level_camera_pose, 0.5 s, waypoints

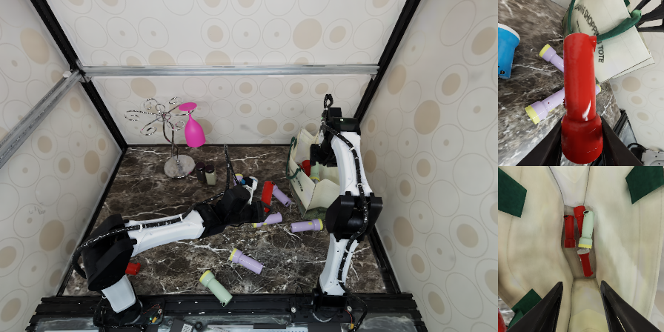R 272 653 558, 5 96 28, 99 -2 -10, 54. L 62 718 400, 72 55 42, 69 -64 -33, 45. Camera 878, 1 77 64, 100 -1 0
R568663390505596528599498490054 L515680350572555542569436467045

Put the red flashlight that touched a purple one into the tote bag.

R566653386503594533600499493053 L516670351579543544559427466029
